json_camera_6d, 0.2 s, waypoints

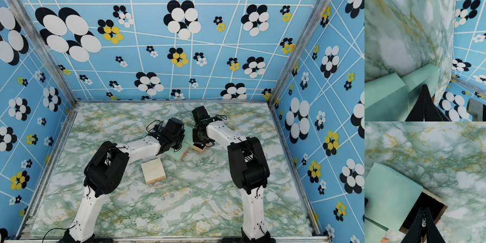R 98 86 1022, 0 28 96, 100 -2 1, 7. L -5 65 1029, 33 -11 94, 34 -91 -22, 0. Camera 905, 1 -61 -80
{"right": {"position": [0.098, 0.086, 1.022], "rotation": [-0.021, -0.961, 0.276, 1.000, -0.020, 0.008], "gripper": 0.007}, "left": {"position": [-0.005, 0.065, 1.029], "rotation": [-0.882, -0.392, 0.261, 0.340, -0.913, -0.224], "gripper": 0.000}}

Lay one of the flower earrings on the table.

{"right": {"position": [0.098, 0.068, 1.002], "rotation": [-0.015, -0.968, 0.252, 1.000, -0.014, 0.006], "gripper": 0.004}, "left": {"position": [-0.008, 0.070, 1.032], "rotation": [-0.880, -0.397, 0.260, 0.357, -0.915, -0.188], "gripper": 0.000}}
